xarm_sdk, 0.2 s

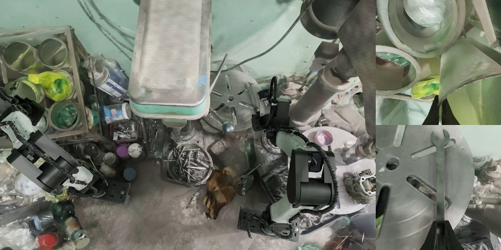R 397 -221 15, 56 25 -79, 41 -91 0, 11. L 230 596 108, 56 28 -78, 22 85 47, 4. Camera -70 -34 1041, 34 7 -94, 20 -98 0
right.set_servo_cartesian([396.8, -220.9, 14.5, -179.8, -38.2, 24.1])
right.set_gripper_position(97)
left.set_servo_cartesian([229.9, 596.3, 107.6, 148.6, 24.7, 151.1])
left.set_gripper_position(35)

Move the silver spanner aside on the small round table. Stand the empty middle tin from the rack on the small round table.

right.set_servo_cartesian([406.2, -234.6, 30.0, -180.6, -41.6, 20.4])
right.set_gripper_position(0)
left.set_servo_cartesian([208.6, 581.9, 146.0, 148.7, 23.1, 150.6])
left.set_gripper_position(0)
